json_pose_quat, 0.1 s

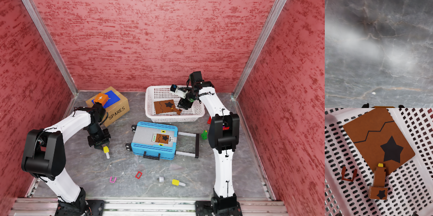R 528 -160 149, 39 40 -83, 89 -39 23, 57. L 270 242 79, -12 -14 -98, 46 -89 7, 23. Camera -135 -45 882, 64 -1 -77, 1 -100 1
{"right": {"position": [0.528, -0.160, 0.149], "rotation": [0.053, -0.784, -0.548, -0.286], "gripper": 0.057}, "left": {"position": [0.270, 0.242, 0.079], "rotation": [0.052, 0.968, 0.233, -0.075], "gripper": 0.023}}

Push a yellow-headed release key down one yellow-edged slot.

{"right": {"position": [0.498, -0.158, 0.172], "rotation": [0.104, -0.753, -0.566, -0.321], "gripper": 0.058}, "left": {"position": [0.267, 0.243, 0.132], "rotation": [0.047, 0.978, 0.201, -0.001], "gripper": 0.012}}
